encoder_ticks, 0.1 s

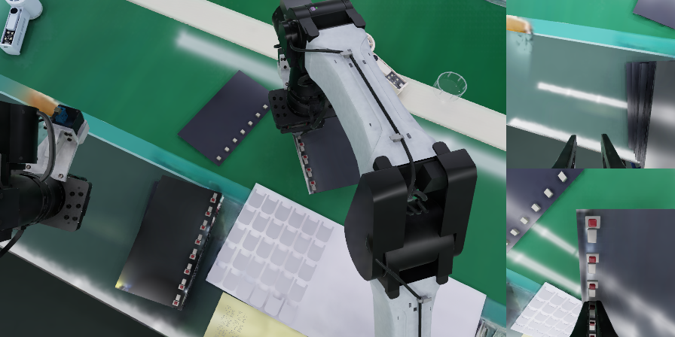R joints 18 131 121 -82 0 3, 416 -93 98, -3 0 -100, 26 -97 -1, 8. L joints 1 68 59 -59 -4 13, 262 244 163, 37 8 -93, -18 -97 -16, 26. Camera 98 -30 699, 37 2 -93, 5 -100 0
2256,3540,3424,1120,2044,2081,8,2056,2819,2717,1375,1999,2200,26

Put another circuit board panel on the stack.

2286,3483,3402,1101,2048,1988,0,2131,2847,2707,1438,2024,2296,26
